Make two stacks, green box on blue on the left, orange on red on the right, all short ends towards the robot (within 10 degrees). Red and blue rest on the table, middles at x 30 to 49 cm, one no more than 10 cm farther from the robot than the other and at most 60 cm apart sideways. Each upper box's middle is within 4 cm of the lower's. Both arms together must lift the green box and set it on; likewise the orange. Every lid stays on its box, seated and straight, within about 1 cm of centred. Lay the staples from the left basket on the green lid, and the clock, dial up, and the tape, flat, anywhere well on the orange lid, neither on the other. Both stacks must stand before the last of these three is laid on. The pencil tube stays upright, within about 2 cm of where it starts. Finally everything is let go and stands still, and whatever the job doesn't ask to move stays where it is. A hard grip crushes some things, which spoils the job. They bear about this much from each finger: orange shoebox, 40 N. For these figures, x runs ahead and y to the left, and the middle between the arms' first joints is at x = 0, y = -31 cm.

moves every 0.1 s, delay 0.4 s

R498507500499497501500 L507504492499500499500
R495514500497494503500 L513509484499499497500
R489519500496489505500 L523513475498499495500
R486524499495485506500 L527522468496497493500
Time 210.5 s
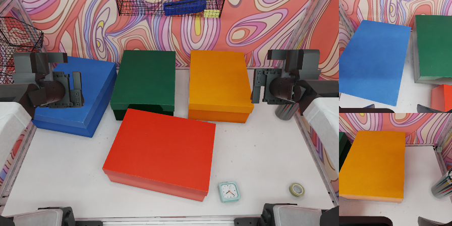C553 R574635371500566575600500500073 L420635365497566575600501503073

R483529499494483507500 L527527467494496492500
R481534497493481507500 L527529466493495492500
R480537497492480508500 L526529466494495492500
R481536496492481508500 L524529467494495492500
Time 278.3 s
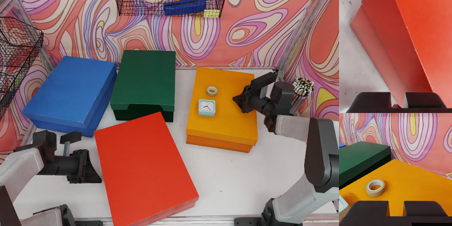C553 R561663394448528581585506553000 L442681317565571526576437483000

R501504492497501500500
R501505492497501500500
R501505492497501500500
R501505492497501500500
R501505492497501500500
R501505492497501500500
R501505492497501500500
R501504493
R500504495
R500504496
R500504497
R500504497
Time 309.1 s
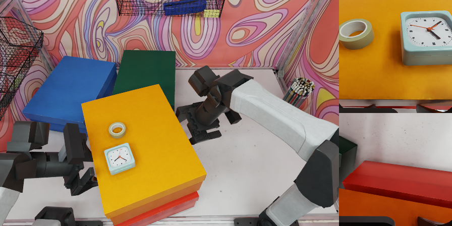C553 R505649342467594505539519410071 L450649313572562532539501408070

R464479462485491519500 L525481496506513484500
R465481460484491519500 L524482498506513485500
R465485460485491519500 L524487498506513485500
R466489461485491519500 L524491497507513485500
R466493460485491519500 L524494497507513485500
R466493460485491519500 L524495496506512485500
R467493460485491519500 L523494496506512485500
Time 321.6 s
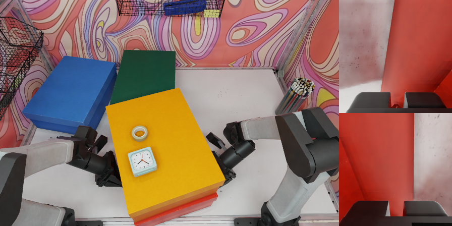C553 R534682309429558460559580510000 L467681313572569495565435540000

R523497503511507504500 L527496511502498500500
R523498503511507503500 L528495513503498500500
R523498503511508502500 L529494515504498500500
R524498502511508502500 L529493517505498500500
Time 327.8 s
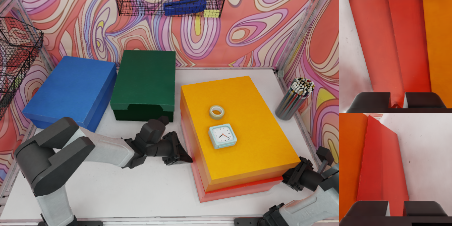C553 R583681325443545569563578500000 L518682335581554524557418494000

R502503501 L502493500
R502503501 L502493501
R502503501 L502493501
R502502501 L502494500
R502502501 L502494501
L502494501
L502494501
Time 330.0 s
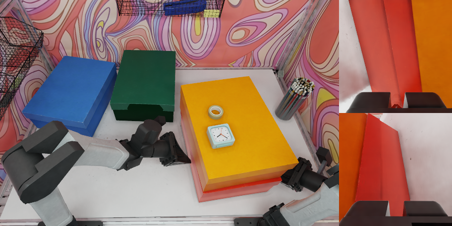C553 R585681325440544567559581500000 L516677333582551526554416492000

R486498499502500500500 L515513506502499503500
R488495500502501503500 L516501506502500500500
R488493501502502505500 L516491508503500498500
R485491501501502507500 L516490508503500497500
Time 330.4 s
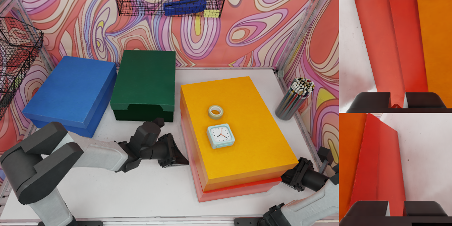C553 R584683325440545566562578504000 L517681333581552527556418491000

R487491505502503506500 L518490511506501497500
R490491509503504506500 L520490515510501496500
R491491513504504506500 L523490519515502496500
R492491513504504507500 L523491520517503497500
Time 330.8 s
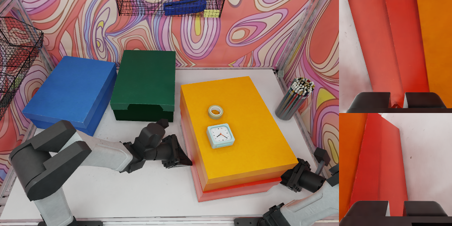C553 R583683325441545567563577504000 L519680333582551527555417489000

R492491514505504507500 L525492522519504497500
R492491515505504507500 L525492523521504497500
R492491516505503506500 L525493524521504498500
R491491515505502507500 L525494524521504499500
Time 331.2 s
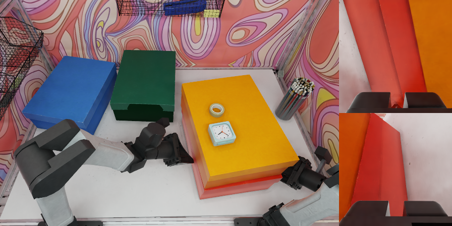C553 R586683329444542571566575506000 L521680338583546532553418480000

R490491514505502508500 L524495524520504499500
R489491514505502508500 L523496524520504500500
R488491513505501508500 L522496524519503500500
R487491512505500509500 L522497525519503500500
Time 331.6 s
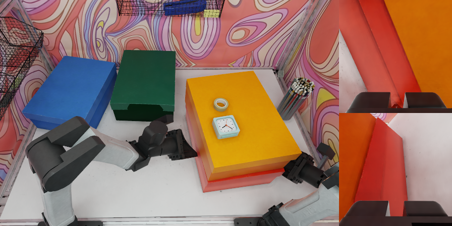C553 R589683335448540576569571510000 L525679343585538537551421466000

R486492512505500509500 L521498525519503501500
R485493511505499510500 L521499525518504501500
R483495510504499511500 L521500523518504502500
R482497509504498511500 L522501521517504502500
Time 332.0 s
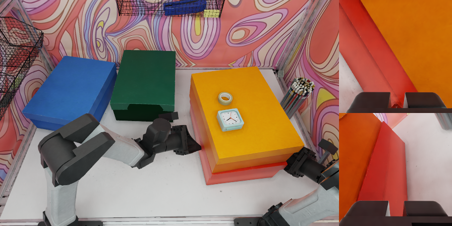C553 R592683341452536580573566514000 L529679350586531541549428451000

R481498508504497512500 L522502519516505502500
R480498507504496512500 L522502517516506502500
R479499507505495511500 L523503516515507502500
R479499507505495510500 L523504514514508503500
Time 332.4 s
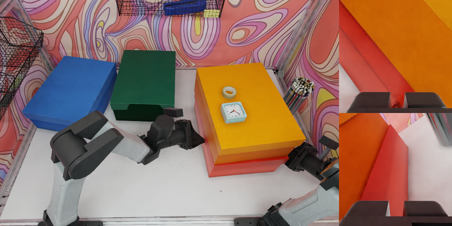C553 R596682347455531584578560519000 L532678357586525544549437440000

R479500507504494510500 L524505513514508503500
R478501506503494510500 L524506513513508503500
R479503506503494509500 L524508512512509504500
R479505506503494508500 L524510510511509504500
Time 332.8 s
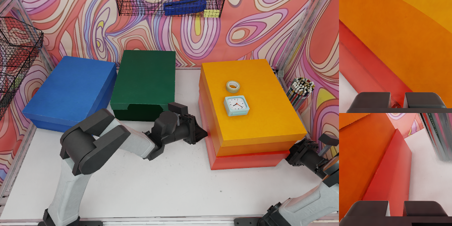C553 R599682353458525587582552525000 L536678365587519545548446431000

R479506506503493508500 L523511508511510504500
R480507506503493507500 L524512507510510505500
R481506506502493507500 L523513504509510505500
R480505505501493507500 L521513501507510504500
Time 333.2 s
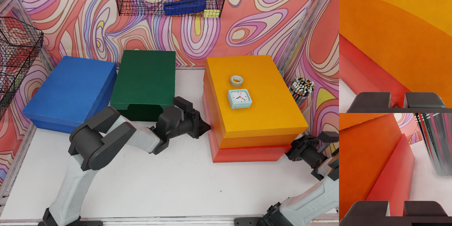C553 R602682359460519590586542529000 L539677372588515545547456424000

R479504503500492508500 L519514496505509504500
R480504502500491507500 L518514494504509504500
R480504502500491506500 L518515493503509504500
R481503503501491505500 L519515493503509503500
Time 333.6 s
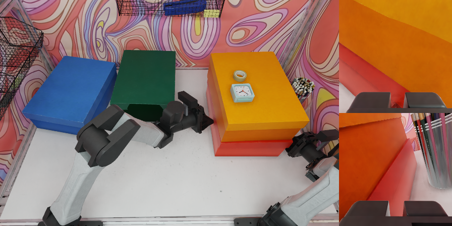C553 R605683364463513592589534531000 L543677378589513544546465418000

R481502503500491505500 L518515491502508503500
R481503503500490505500 L518516491502508503500
R481503504501490503500 L518516492502509504500
R481503503501490503500 L518516491502509504500
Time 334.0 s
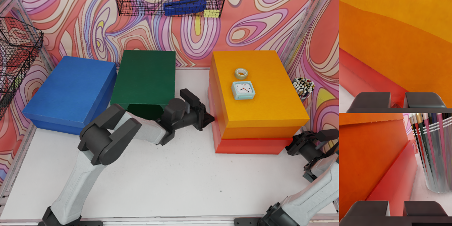C553 R606683366464511593590532531000 L544677381590512543544469416000

R479503500500490505500 L516516488501508503500
R478502498499490506500 L515516486500508503500
R478502498498490506500 L515516486500507503500
R478502498498490505500 L515516486500507503500
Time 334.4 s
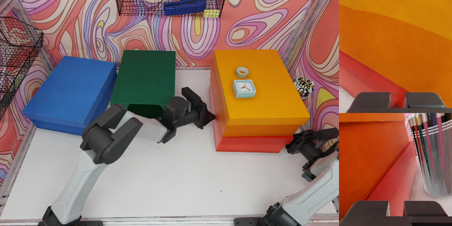C553 R607683368464510593590529532000 L545677383590512542543471415000

R478502498499490505500 L515516486499507503500
R478502498499490505500 L515516486499507503500
R478502497498490505500 L515516486499507502500
R478502497498490505500 L515516486499507502500
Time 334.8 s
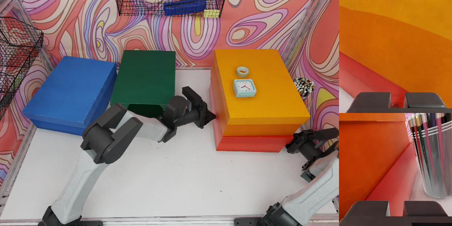C553 R607683368464509593590529532000 L545677383590512542543472414000

R478502497499490505500 L515517485499507503500
R478502497499490505500 L515516486499507503500
R478502497498490505500 L515516486499507502500
R478502497498490505500 L515516486499507502500
R478501497499490505500 L515516486499507502500
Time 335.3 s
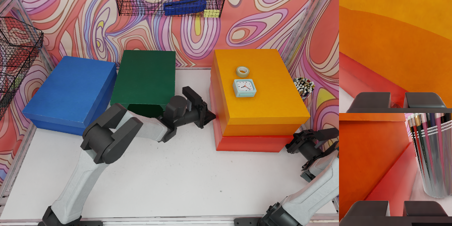C553 R607683368464509593590529532000 L545677383590512542543472414000

R478500497499489504500 L512525490500506505500
R479498498499488505500 L509533495500505507500
R490499498499492503500 L498530500500502507500
R501499498500496501500 L487528504500499507500
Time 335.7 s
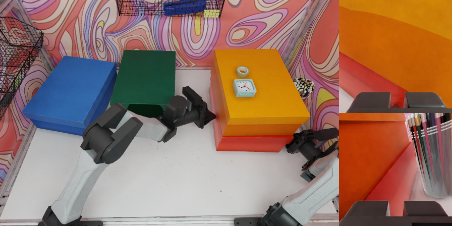C553 R607683368464509593590530532000 L545677383590512542543472414000

R511499497501498499500 L477529505499498508500
R520499497501499498500 L470531505498498508500
R524485498505502494500 L468525502500497509500
R527470500509505487500 L472514499504496508500
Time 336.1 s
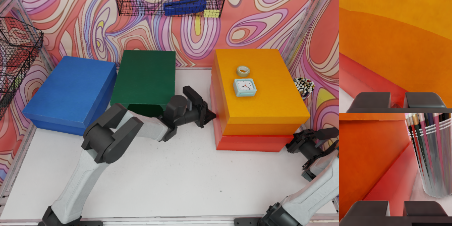C553 R607684368464510593589532532000 L545677384590511541543474413000

R523457501512506484500 L478503494507496508500
R521448502513507482500 L483493493510496508500
R518455500511508485500 L486490496510495507500
R516459498510509488500 L484492497511495508500
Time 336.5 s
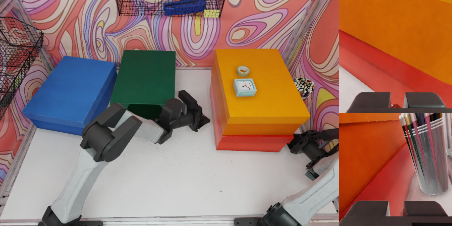C553 R611683367465509593590531531000 L537686382589520542546474415000

R517459497510509489500 L482497494510495509500
R517456497510510490500 L479500494510495510500
R517453498510509490500 L477500496510495510500
R517452499510508490500 L476498499510495509500
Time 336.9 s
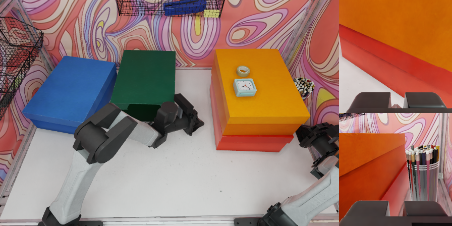C553 R615668369469502595595509530000 L533684379587521545549482415000

R517451500511508490500 L475498500510495509500
R516459500509507492500 L480498502508496508500
R513455502510506492500 L476499502508496508500
R511449503510506492500 L471500502509495509500
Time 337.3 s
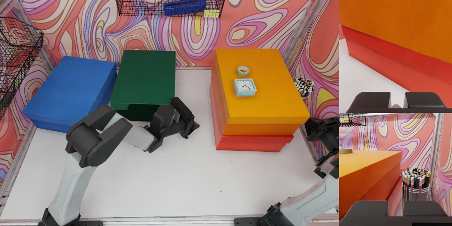C553 R618656369475495597597497525000 L527685376584524549552491415000

R508441504512505491500 L465500502510495511500
R507450504510504492500 L470500506509495509500
R504453505509504494500 L468499507509495509500
R499452506509503495500 L465500505509495510500
